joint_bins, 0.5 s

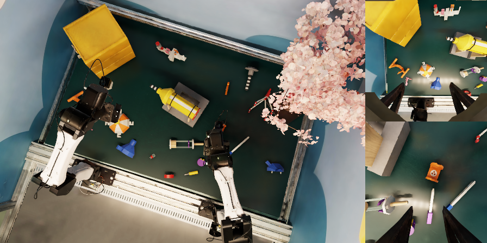R joints 27 84 56 -43 9 13, 293 -184 84, 35 2 -94, 20 -98 6, 56. L joints -10 83 103 -87 -3 -10, 286 264 298, 40 0 -92, 0 -100 0, 91. Camera 173 -67 1404, 12 4 -99, 30 -95 0

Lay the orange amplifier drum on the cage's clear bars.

134 132 119 152 149 171 160 128 128 128 128 128 128 255
